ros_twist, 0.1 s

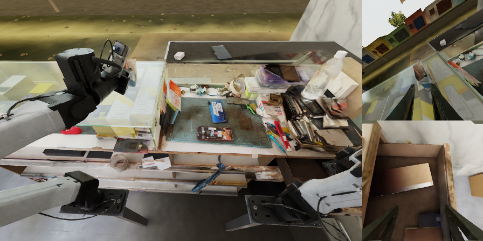R 88 -572 -4, -4 -59 -81, -100 0 5, 90. L 359 228 283, 98 -8 -19, -17 -86 -48, 32. Camera -90 -1 549, 64 5 -77, 5 -100 -2

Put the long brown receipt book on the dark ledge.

right_twist: {linear: {x: 0.006, y: -0.026, z: 0.000}, angular: {x: 0.34, y: 0.25, z: 0.53}}
right_gripper: {position: 0.090}
left_twist: {linear: {x: 0.000, y: 0.000, z: 0.000}, angular: {x: 0.00, y: 0.00, z: 0.00}}
left_gripper: {position: 0.032}
